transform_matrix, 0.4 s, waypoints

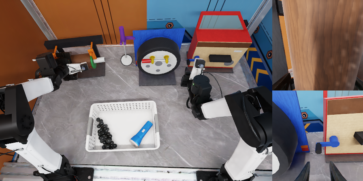R 470 -225 105, 98 -4 -19, -6 -100 -6, 36. L 519 373 113, 87 -6 -49, -50 -6 -87, 98. Camera -5 -11 720, 50 7 -86, 3 -100 -6
right matrix: 0.184 -0.056 0.981 0.470 -0.069 -0.997 -0.044 -0.225 0.980 -0.060 -0.187 0.105; gripper: 0.036
left matrix: -0.025 -0.496 0.868 0.519 -0.996 -0.061 -0.064 0.373 0.085 -0.866 -0.492 0.113; gripper: 0.098

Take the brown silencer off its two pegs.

left matrix: -0.021 -0.499 0.866 0.520 -0.996 -0.064 -0.060 0.375 0.085 -0.864 -0.496 0.108; gripper: 0.095
